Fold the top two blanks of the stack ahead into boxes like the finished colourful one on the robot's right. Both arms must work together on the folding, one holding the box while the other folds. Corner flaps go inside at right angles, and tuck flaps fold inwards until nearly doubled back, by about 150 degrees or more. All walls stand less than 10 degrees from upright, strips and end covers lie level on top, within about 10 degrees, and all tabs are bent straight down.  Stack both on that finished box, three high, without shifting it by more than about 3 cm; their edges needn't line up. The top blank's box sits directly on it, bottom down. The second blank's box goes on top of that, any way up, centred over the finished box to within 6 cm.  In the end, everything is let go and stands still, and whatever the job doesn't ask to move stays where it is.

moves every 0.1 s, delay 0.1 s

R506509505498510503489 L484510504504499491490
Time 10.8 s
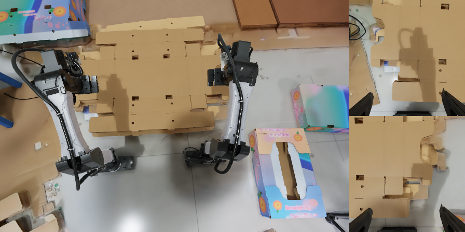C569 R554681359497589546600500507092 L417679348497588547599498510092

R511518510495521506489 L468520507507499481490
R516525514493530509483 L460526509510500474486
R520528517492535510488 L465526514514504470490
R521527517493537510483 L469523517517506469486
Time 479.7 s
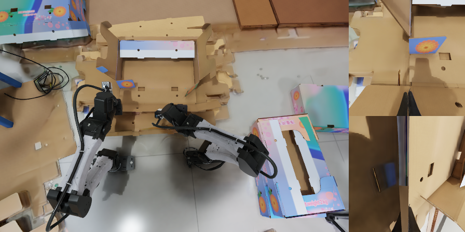C569 R513727346498568573500427568003 L436708346493565576600502507000

L481481481497504499500
L482482481498506499500
L481485477497507500500
L485486480498508500500
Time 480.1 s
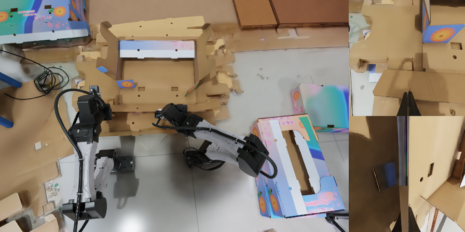C569 R513727346498568573500427568003 L426707337492572569599501510000

L495496482502509501500
L501507481503510501500
L503517481501508501500
L503528492500507500500
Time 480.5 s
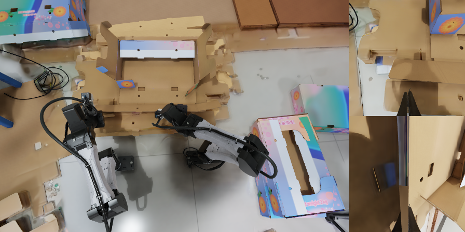C569 R513727346498568573500427568003 L421708330493572570600501509000

L502535504500507500500
L502529506499505499500
L501526514499503499500
L499523524
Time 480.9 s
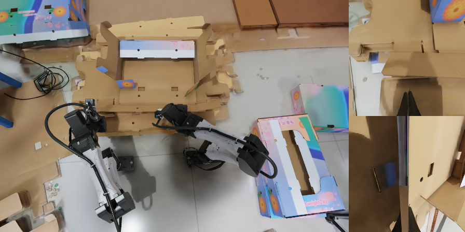C569 R513727346498568573500427568003 L421717330495571571600502504000

L500527523497501498500
L500510523495499497500
L499489528496498498500
L504469533498497499500
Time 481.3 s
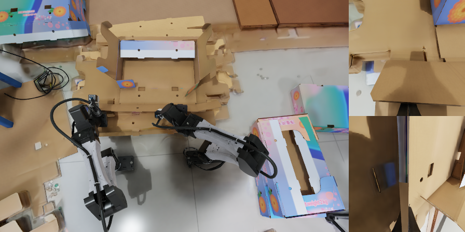C569 R514727346498568573500427568003 L421724338499572570600501501000

L509455537502496501500
L517459532502495501500
L521465526502494501500
L516475518501493500500
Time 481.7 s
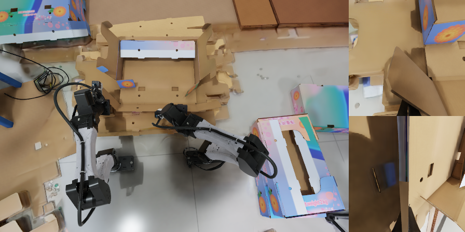C569 R514727346498568573500427568003 L427714349501573569600501497000

L520480514501493500500
L526482512501493500500
L524484511501494500500
L524488507501492500500
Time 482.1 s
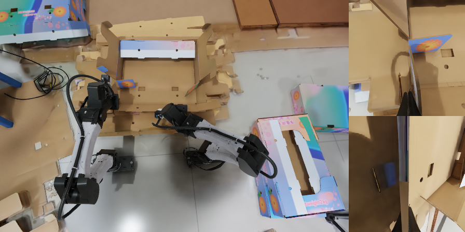C569 R514727346498568573500427568003 L437710353502573568600501496000

L528492504501492501500
L525493503502493500500
L523497499503492500500
L524502495503492500500
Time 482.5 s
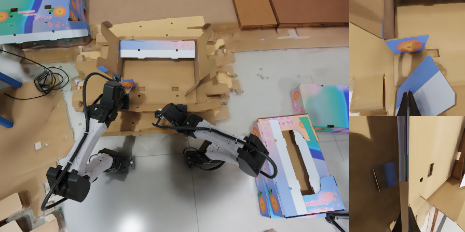C569 R514727346498568573500427568003 L447711353501574567600502497000

L521504494502493500500
L516514490501493500500
L512520486501493501500
L511521484501494501500
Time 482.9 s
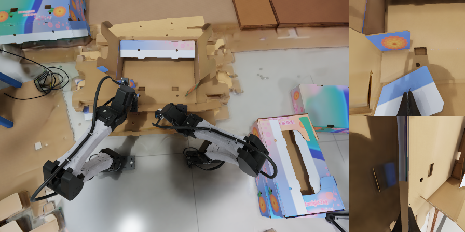C569 R514727346498568573500427568003 L456713350501573568600501497000

L505511491502493501500
L499501497503493500500
L498499499502495500500
L494486509501497500500
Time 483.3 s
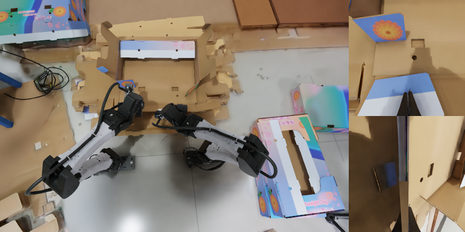C569 R514727346498568573500427568003 L458717347498573568600502501000

L490472518
L493472517
L500478513
L502490505
